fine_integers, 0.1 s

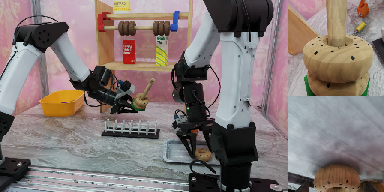R 159 -249 26, -23 -18 -96, 62 -78 0, 70. L 412 -5 65, 18 -90 -40, -86 6 -51, 20. Camera -508 -185 358, 96 15 -25, 16 -99 0
15853,-24863,2593,28463,9969,-4221,6966,41187,-478,6501,12839,-19430,14090,1973

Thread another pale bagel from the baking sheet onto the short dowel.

16222,-24730,2286,28499,10051,-4020,6856,41173,-476,6491,12842,-19428,14081,773
